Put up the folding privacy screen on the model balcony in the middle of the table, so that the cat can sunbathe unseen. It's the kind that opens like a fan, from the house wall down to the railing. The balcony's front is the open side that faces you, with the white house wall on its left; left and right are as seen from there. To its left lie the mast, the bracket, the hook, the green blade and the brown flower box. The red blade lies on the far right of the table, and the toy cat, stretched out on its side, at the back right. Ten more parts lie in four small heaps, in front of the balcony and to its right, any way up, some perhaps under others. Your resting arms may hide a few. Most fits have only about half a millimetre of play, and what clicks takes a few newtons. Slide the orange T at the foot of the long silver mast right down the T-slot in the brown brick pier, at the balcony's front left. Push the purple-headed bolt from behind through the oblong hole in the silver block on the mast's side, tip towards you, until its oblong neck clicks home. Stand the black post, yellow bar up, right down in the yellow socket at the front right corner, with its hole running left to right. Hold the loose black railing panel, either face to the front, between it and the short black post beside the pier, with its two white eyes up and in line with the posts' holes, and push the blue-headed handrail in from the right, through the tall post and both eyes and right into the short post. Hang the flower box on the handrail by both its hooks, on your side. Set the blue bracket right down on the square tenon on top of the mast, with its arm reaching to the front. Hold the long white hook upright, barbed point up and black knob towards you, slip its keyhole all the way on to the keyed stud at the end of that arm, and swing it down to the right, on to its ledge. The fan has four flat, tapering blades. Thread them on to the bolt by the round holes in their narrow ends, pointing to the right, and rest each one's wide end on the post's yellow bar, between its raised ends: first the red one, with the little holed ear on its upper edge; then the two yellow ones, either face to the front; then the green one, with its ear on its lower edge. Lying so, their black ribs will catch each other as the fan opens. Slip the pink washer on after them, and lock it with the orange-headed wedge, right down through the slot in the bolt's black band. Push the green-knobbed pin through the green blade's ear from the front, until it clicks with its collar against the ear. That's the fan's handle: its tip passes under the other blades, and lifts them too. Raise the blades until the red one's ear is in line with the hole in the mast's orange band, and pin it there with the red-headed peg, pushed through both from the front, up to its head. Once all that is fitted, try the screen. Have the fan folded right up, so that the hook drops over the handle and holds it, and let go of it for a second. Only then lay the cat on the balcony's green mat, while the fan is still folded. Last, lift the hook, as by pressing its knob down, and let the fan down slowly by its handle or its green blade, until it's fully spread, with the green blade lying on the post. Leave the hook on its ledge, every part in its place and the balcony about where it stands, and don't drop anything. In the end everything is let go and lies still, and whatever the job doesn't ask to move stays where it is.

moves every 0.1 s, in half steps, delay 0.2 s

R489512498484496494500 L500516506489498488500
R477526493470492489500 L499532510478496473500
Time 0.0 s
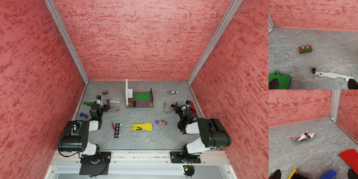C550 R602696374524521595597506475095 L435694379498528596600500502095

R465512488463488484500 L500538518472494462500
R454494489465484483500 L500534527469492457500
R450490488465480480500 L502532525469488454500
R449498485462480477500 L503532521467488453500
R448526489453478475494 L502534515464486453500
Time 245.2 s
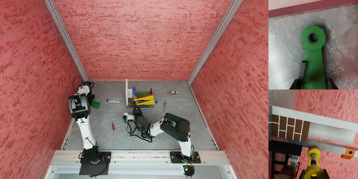C550 R502687365480501598479402497026 L397723389480598504519500598040

R500502503
R499502504
R500502506
R499500504
R497498503
R498498506
R496500507498498499490
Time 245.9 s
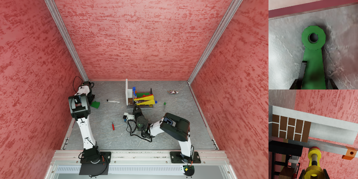C550 R503687366480502598479402497026 L397723389480598504519500598040

R497500513
R497502516
R497502513
R497504513
R497504516
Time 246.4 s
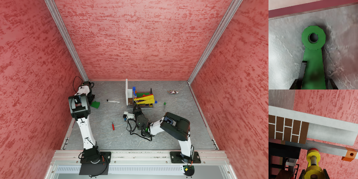C550 R502687368480501598479402497026 L397723389480598504519500598040

R497504516
R497502516
R497502516
R498502514
R497502516
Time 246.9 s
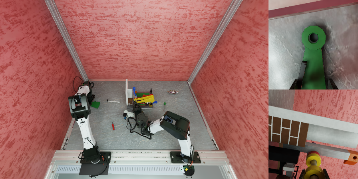C550 R502687371479502598479402497026 L397722389480598504519500598040

R497504516
R497502516
R500502516
R500500516500500500490
R500500516
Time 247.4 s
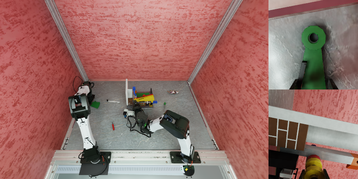C550 R502687374479502598479402497026 L397722389480598504519500598039

R498500511
R500498506
R500500503
hold
R503498500500502503490 L502502494498500499490
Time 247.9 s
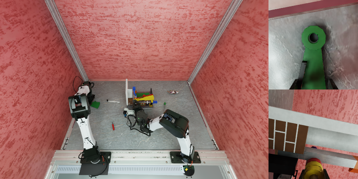C550 R502687376479502598479402497026 L397722389480598504519500598039

R507496495501500508490 L504502490496500499490
R501496496498500511490 L508472494498502496490
R498496496497500513490 L510442501502502494490
R498498496497500513490 L510440504504502493490
R498496496498500511490 L526430512511506494490
R498496496496500510490 L541424517512512495490
R498496496496500510490 L551420523515516495490
R498496496498500509514 L569424528521522494490
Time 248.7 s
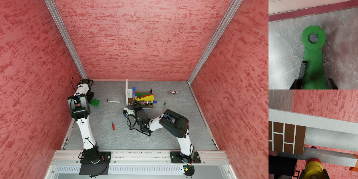C550 R502687376479501598484401498026 L397714390480598506519497598039

R498494496499500507511 L584432523524526491490
R497494495499500507509 L591442518524526491490
R498494496499500507500 L592450514524528491490
R501492498 L589454514526528491490
R506490500500504503500 L587452512526528491490
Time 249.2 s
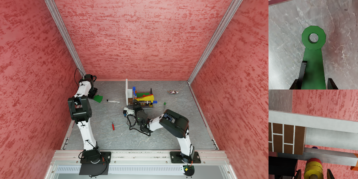C550 R502687376479502598487401499037 L409701394484597520531486594039

R504490498 L566462512522522493490
R506492487 L566458512522522493490
R511492475 L571458506524524491490
R513492464500504503500 L584454501525528490490
R512490465 L568460504521522491490
